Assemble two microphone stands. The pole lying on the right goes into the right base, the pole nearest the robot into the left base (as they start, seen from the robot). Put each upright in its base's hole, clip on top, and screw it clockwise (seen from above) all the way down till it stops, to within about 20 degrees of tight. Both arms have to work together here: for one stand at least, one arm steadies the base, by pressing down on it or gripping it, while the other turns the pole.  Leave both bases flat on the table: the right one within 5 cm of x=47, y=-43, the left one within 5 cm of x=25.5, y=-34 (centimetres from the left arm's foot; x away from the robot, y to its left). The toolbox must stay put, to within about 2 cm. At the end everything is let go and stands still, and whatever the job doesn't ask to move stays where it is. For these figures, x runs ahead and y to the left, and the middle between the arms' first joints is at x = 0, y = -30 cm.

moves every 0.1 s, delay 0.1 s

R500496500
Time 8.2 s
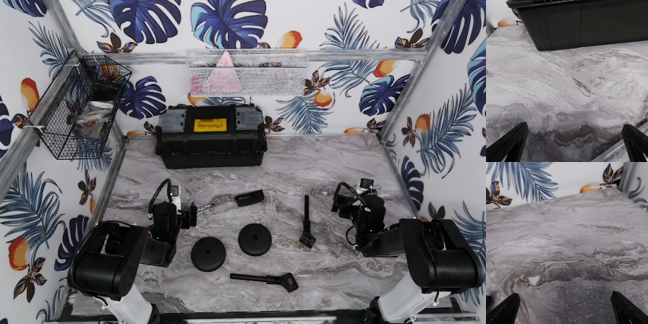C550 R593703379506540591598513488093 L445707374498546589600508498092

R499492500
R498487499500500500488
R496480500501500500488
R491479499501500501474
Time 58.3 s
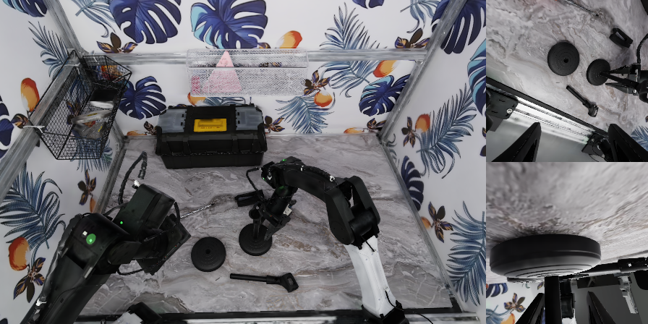C550 R515707345457574448568489428044 L461655315523591536571459558066

R485474502503501511500 L500498502
R485475502503501511500 L500498502
R486475502503501511500 L500498502
R486475502503501511500 L499498502
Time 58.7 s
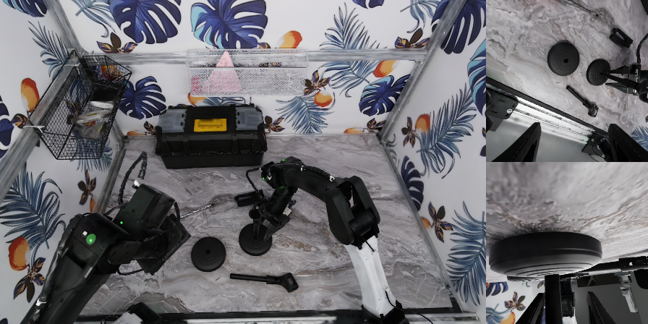C550 R514707345456573448568489428044 L461655315523591536571459558066

R486475502504501510500 L499498502
R486476502504501510500 L500498501
R486476502504501510500 L500498501
R487476502503501510500 L500498501
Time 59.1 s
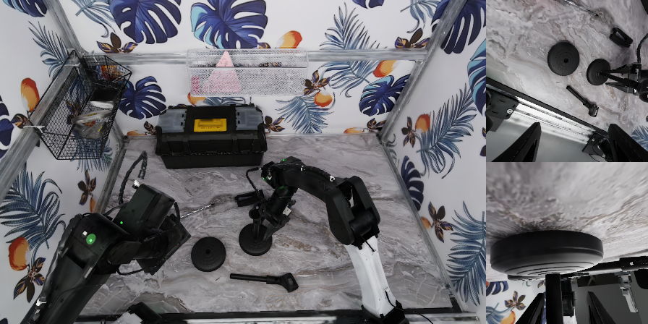C550 R514707345456573448568490428044 L461655315523591536571459558066

R487476502503501510500 L499498502
R487476502503501510500 L499498502
R487476502503501510500 L499498502
R490476505503501510500 L499498502
R492476510503501510500 L499498502
R491478512503501509500 L500498501
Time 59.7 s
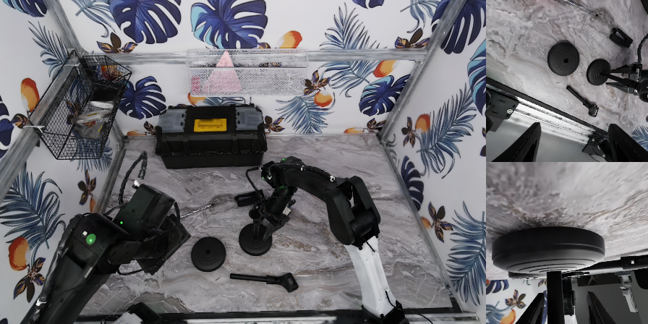C550 R514706345455573448568491428044 L461655315523591536571459558066

R489480513502501508500 L500498501
R487485506500501507500 L500498501
R487490500499501505500 L499498502
R487495495497501504500 L499498502
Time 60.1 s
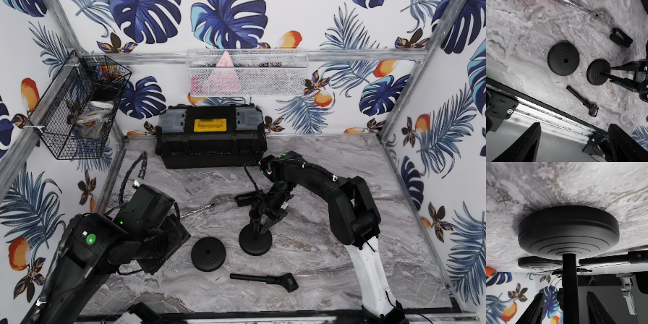C550 R511702348452573452569497428044 L461655315523591536571459558066

R487496494497501504500 L499498502
R486496494498501504500 L500498501
R486496493498501505500 L500498501
R486496493498501505500 L500498501
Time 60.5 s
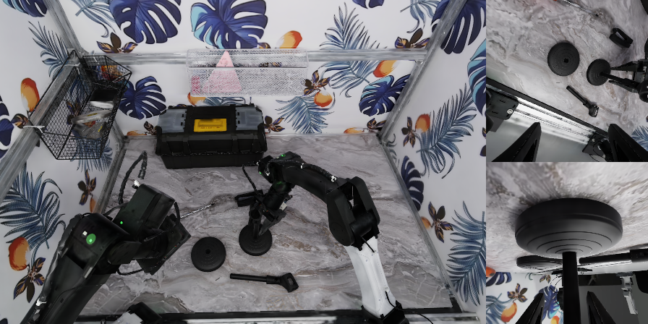C550 R510702347453573451569496428044 L461655315523591536571459558066

R488494495498502505500 L499498502
R489492498499501505500 L499498502
R490492499500501505500 L500498502
R491491500500501505500 L500498501
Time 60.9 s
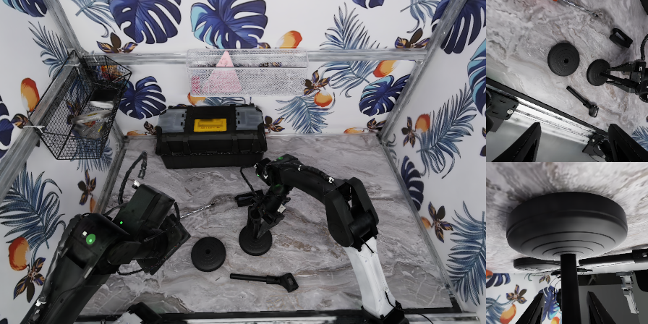C550 R509703346453573450569495428044 L460655315523591536571459558066

R491491500500501505500 L500498501
R492491500500501505500 L500498501
R492491500500501506500 L500498501
R492491500500501506500 L500498501
R492491500500501505500 L500498501
R492491499499501505500 L500498501
R492491499499501505500 L500498501
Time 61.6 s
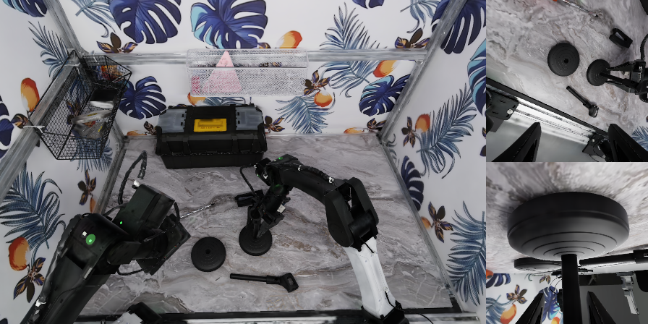C550 R509703346453573450569495428044 L460655315523590536571459557066

R492491499499501505500 L500498501
R492491499499501505500 L500498501
R492491499499501505500 L501498501
R493492500500501505500
R495493500501501504500
R497494501501500503500
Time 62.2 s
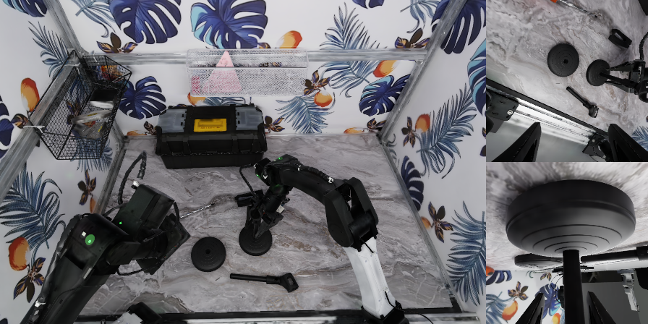C550 R507702345451571450568496427044 L460654316523590537571459557066

R498495501
R498494501
R499495501
R499495501
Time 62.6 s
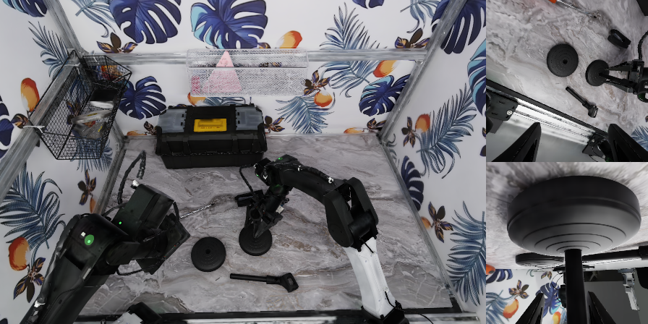C550 R507702345450570450568496427044 L460654316523590537571459557066

R499495501
R499495501
R499495501
R499495501
R499495501
R502495501
R505496501
R508496501
R511499500
R510501498
R509503498
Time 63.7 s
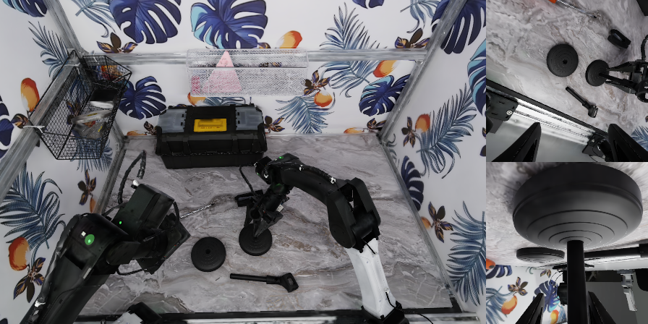C550 R507700345449570451569499428044 L460654316523590537571459557066

R508503500
R507503500
R507504500
R507503500
R507503500
R507503500
R507503500
R507504500
R506503500
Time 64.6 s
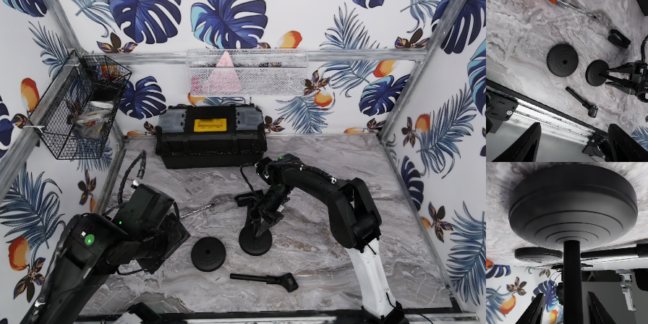C550 R508700345449570450569499428044 L460654316523590537571459557066

R504502500
R502501500
R502501500
R502501499
R502501500
R502501500
R502501500
R502501500
R502501500
R502501500
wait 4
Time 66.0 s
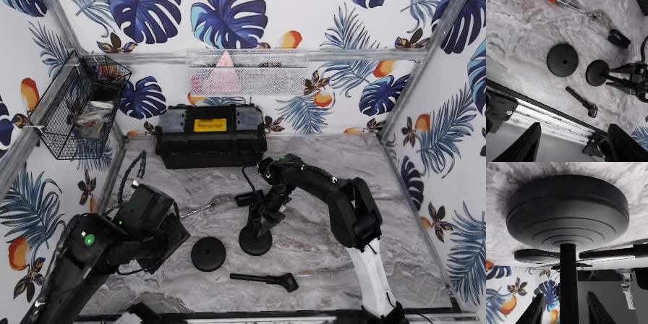C550 R509701345449570450569498427044 L460654316523590537571459557066

R501501500500500499460
R500501500500500500460
R500501500500500500477
R500501500500500500485
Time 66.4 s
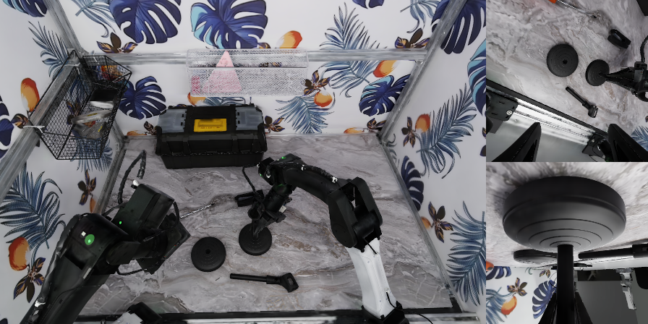C550 R509701345449570450569498428016 L460654316523590537571459557066

R500501500500500500485
R500501500500500500485
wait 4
R500496500
R500492500
R503481503500502499490
R506470506500504499490
R515461515501509499490
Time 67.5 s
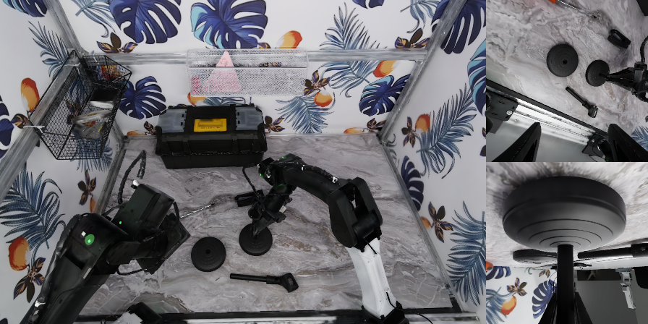C550 R510700345450570449569497427016 L460654316523590537571459557066

R522455524502513500490
R528461530502517501490
R530470532501518500490
R525481527500516500490
